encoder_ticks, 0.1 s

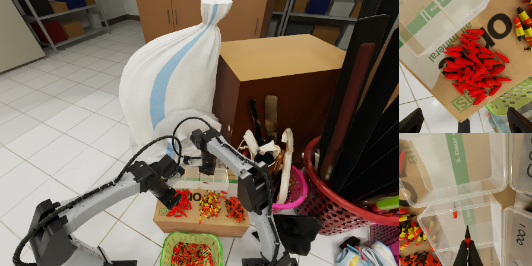R joints 32 127 118 -82 1 -44, 361 -87 68, 0 -2 -100, 97 -24 0, 4. L joints -44 90 74 -61 0 -2, 239 84 93, 17 -15 -97, -67 -75 0, 93. Camera -91 -52 800, 70 0 -71, -1 -100 -2
2415,3488,3391,1112,2059,1551,4,1550,3077,2896,1357,2042,2026,93

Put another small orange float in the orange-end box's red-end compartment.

2415,3488,3358,1144,2056,1554,0,1527,3115,2922,1340,2038,2116,51
